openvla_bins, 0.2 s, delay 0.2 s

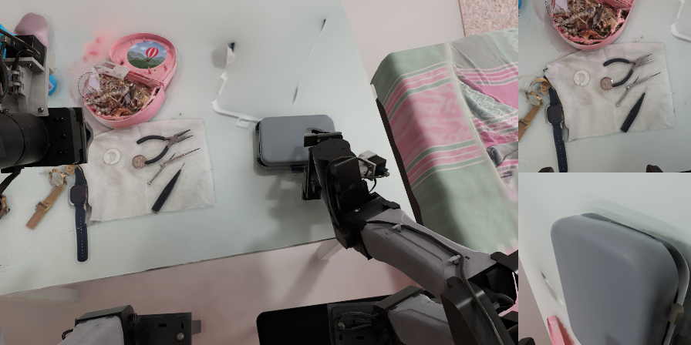R 104 -40 793, -17 -50 85, 2 86 51, 85. L -261 -51 549, 1 -13 99, 100 -4 -2, 56. Camera 792, 0 -33 -94

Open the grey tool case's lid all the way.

150 117 124 145 121 101 203 183 135 159 137 127 130 154
